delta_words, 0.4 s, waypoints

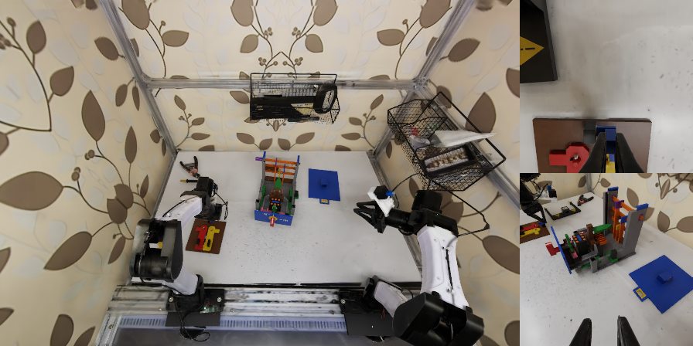R 335 648 369, -70 43 57, 64 0 77, 20. L -207 836 441, 4 96 26, 99 -1 -11, 9. Camera 889, -1 78 63, 100 1 0

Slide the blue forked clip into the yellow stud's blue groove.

R left 1 near 1 tipaway 0 open 1 L right 2 down 14 near 2 tipaway 0 close 9
